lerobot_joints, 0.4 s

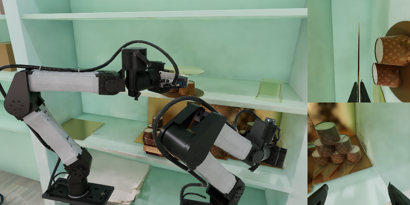R joints -43 47 10 13 -14 -7, 240 -397 120, 82 -42 -39, -46 -89 1, 90. L joints -69 60 56 3 -41 90, 227 -42 392, 89 -46 -1, 0 2 -100, 3. Camera -522 -154 553, 92 21 -34, 23 -97 0
{"right_j1.pos": -43.0, "right_j2.pos": 47.2, "right_j3.pos": 10.2, "right_j4.pos": 12.7, "right_j5.pos": -13.9, "right_j6.pos": -6.6, "right_grip.pos": 98, "left_j1.pos": -68.8, "left_j2.pos": 60.2, "left_j3.pos": 55.7, "left_j4.pos": 3.1, "left_j5.pos": -40.9, "left_j6.pos": 90.3, "left_grip.pos": 3}

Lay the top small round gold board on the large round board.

{"right_j1.pos": -43.0, "right_j2.pos": 47.2, "right_j3.pos": 10.2, "right_j4.pos": 12.7, "right_j5.pos": -13.9, "right_j6.pos": -6.6, "right_grip.pos": 99, "left_j1.pos": -69.3, "left_j2.pos": 59.9, "left_j3.pos": 55.8, "left_j4.pos": 2.9, "left_j5.pos": -41.8, "left_j6.pos": 90.2, "left_grip.pos": 0}
